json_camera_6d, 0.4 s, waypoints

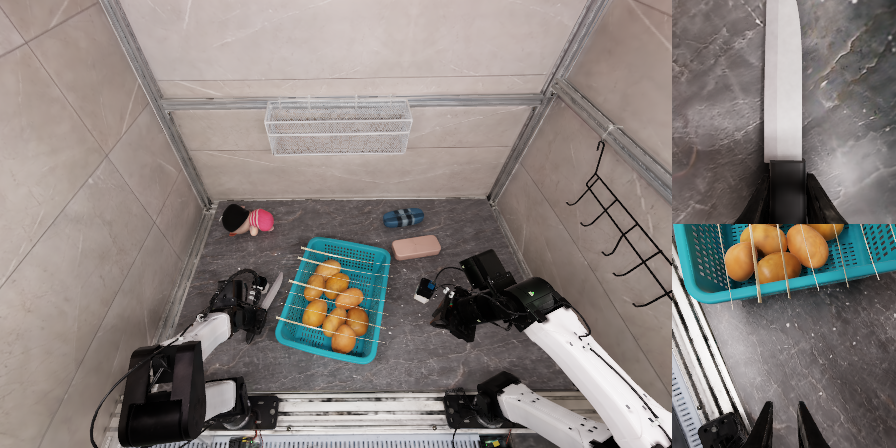R 236 225 709, -44 43 79, 41 -69 60, 18. L -230 277 906, 18 25 95, 94 24 -24, 23. Camera 883, -1 -65 -76
{"right": {"position": [0.236, 0.225, 0.709], "rotation": [-0.802, -0.585, -0.124, 0.409, -0.688, 0.599], "gripper": 0.018}, "left": {"position": [-0.230, 0.277, 0.906], "rotation": [0.285, -0.938, 0.195, 0.942, 0.237, -0.237], "gripper": 0.023}}

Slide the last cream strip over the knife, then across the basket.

{"right": {"position": [0.236, 0.225, 0.709], "rotation": [-0.803, -0.583, -0.124, 0.407, -0.688, 0.601], "gripper": 0.018}, "left": {"position": [-0.230, 0.274, 0.905], "rotation": [0.290, -0.937, 0.195, 0.942, 0.244, -0.229], "gripper": 0.048}}
